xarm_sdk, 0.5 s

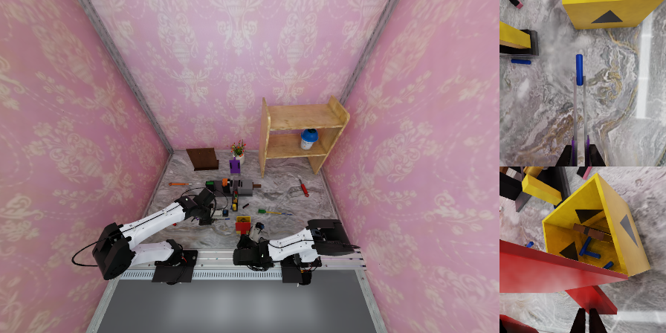R 88 -22 63, 62 40 -67, -21 -74 -64, 5. L 177 133 85, 12 -28 -95, -99 -2 -12, 14. Camera -111 -54 898, 62 0 -79, 0 -100 0
right.set_servo_cartesian([88.3, -21.5, 63.3, -136.6, -22.2, -35.3])
right.set_gripper_position(43)
left.set_servo_cartesian([176.9, 133.3, 84.9, -172.7, -16.0, -90.9])
left.set_gripper_position(133)

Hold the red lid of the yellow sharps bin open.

right.set_gripper_position(36)
left.set_servo_cartesian([161.2, 55.1, 133.7, -176.0, -12.0, -96.7])
left.set_gripper_position(104)
